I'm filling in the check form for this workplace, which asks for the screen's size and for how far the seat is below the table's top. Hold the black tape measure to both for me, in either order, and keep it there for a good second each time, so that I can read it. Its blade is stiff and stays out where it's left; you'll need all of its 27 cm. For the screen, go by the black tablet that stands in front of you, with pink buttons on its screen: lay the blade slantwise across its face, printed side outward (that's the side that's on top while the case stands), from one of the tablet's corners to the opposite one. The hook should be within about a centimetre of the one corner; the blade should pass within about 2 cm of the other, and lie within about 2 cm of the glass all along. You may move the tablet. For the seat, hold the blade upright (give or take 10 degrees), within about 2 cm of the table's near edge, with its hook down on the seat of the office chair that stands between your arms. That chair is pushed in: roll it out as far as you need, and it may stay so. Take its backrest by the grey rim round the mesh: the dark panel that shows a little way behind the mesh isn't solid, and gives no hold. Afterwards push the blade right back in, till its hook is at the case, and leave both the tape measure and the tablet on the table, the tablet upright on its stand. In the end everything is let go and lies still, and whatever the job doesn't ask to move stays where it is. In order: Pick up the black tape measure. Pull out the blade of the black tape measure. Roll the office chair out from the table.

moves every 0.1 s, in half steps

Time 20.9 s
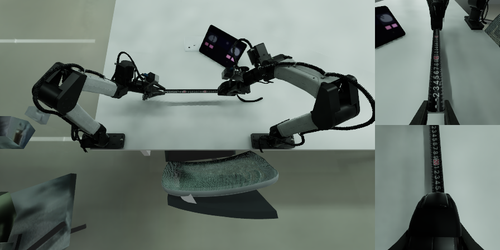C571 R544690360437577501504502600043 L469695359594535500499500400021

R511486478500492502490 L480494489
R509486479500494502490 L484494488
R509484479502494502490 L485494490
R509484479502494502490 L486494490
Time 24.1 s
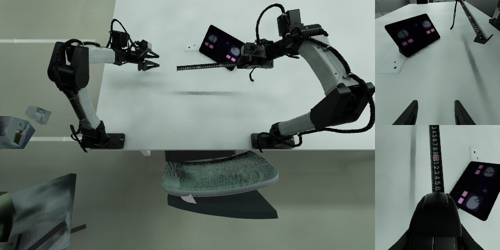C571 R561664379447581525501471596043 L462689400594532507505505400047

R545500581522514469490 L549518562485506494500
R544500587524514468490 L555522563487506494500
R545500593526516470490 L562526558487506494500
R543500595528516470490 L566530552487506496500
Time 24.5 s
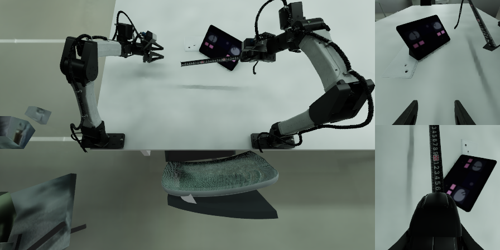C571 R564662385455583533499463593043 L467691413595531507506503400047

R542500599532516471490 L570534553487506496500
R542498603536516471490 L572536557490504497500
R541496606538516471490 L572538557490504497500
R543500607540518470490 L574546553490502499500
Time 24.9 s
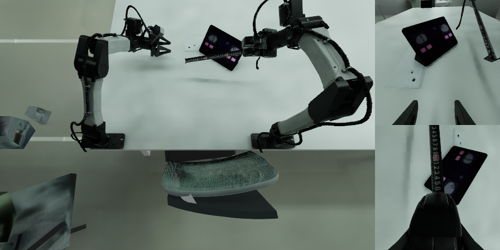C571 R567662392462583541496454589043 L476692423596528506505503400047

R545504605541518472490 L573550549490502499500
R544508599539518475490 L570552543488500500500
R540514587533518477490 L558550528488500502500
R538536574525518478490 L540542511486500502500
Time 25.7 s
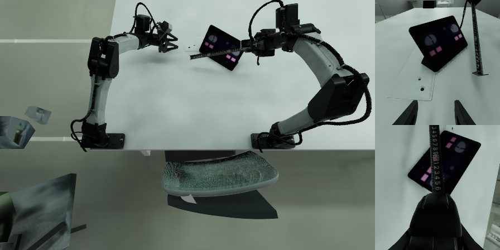C571 R570667400470580552492443582043 L484696432596527506506502400047

R534526560522518487490 L521532493492502501500
R534522558520518487490 L519532491492502503500
R534524556520518487490 L513522492
R534526554518518487490 L508506497
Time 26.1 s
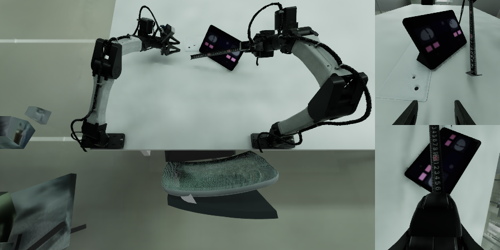C571 R571669401471578555491441580043 L487701430596529504505498400047

R533526550518518487490 L500496502
R533520548516518488490 L497494505
R533514548516518488490 L496498503
R533510548516518488490 L496500501
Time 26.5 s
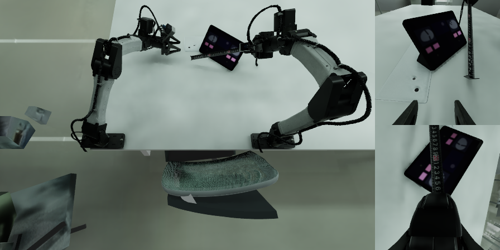C571 R571671402471578555491440580043 L487700430596529504505498400047

R533512548515520488490
R532512546515520490490
R530510542515518490490
R525502535513514492490
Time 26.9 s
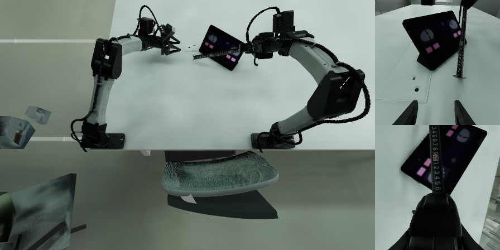C571 R573674404476579557491440579043 L487700430596529504505498400047

R516490530513512494490
R507482525514508498490
R502484518510506501490
R499490510506502501490
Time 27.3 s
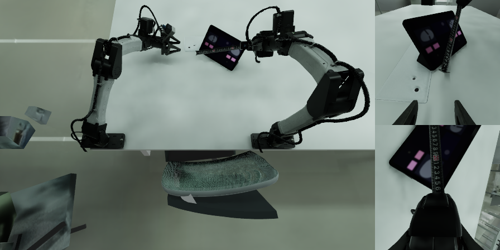C571 R575673407480576562494436576043 L487700430596529504505498400047

R498494502
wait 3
R501504504
R503508508500502500490
R503512510
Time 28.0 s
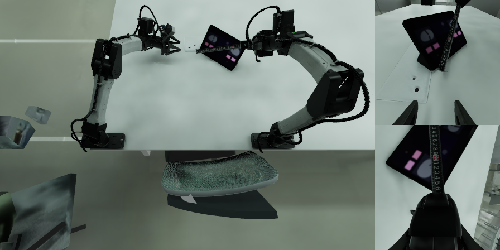C571 R575672408480575563494435576043 L487700430596529504505498400047

R506516513500502498490
R508518515
R510518515499504496490
R510514513
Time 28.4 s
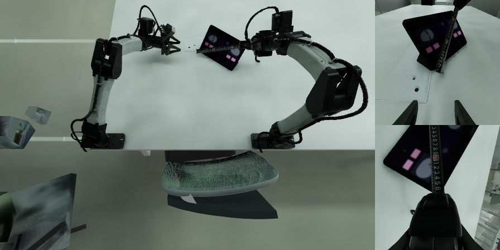C571 R575675410481575563494435576043 L487700430596529504505498400047

R507508509
R505504505
R505504505
R505504503
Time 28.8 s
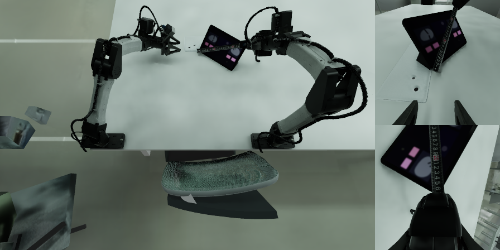C571 R576675410482575563494435576043 L487700430596529504505498400047

R505504503
R502504502
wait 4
R500502500
R502502502
R502504502
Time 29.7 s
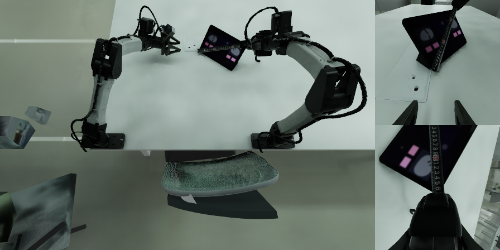C571 R576675411482575563495435576043 L487700430596529504505498400047

R502504502
hold
hold
hold
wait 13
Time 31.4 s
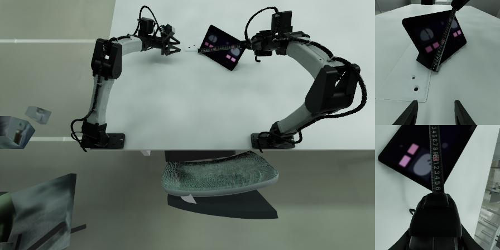C571 R577676411482575563495435576043 L487700430596529504505498400047

R495488495 L496472486498500500517
R490476489 L494446471496498503517
R486464484 L491418461497498505509
R488464484 L495410476
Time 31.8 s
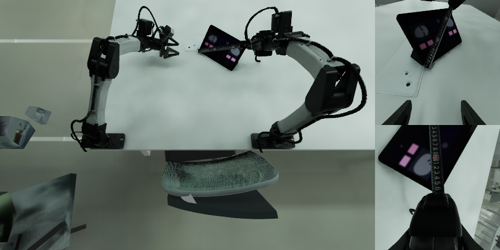C571 R577676411483575563495435576043 L485697426595531503505493400063

R485452476 L497402474504498501518
R478442471 L497416460501496504518
R475432463 L495428446493496507509
R479434466 L501444460495498507500
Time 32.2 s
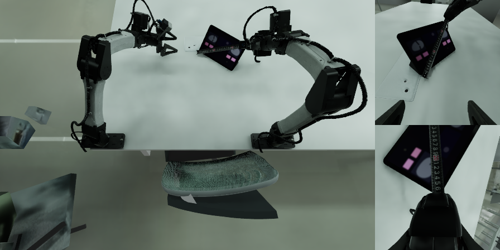C571 R574674409483577562493436577043 L483685420594533504506493400080

R479436463 L502438457497498505514
R478438461505504503490 L501440447495498507514
R471438453505504505490 L499436434491496509508
R475442461505502505490 L501442451495498507500
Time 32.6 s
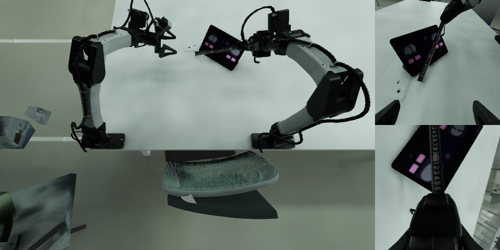C571 R571671405483577562492436577043 L483676412593536503507491401093

R478452457503504506490 L503442447497498506500
R482462454 L500450441493496507500
R477466447 L498454428489496510500
R481470450 L502458443493498507500
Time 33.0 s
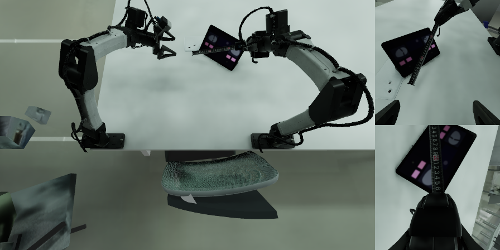C571 R568668402482576563493435576043 L483669402592539502507489401093

R483474448496504503490 L502454443495498507500
R487476447494504503490 L499460436493496509500
R482478442494504503490 L497464422491496511500
R487478449496504503490 L502468439493498507500
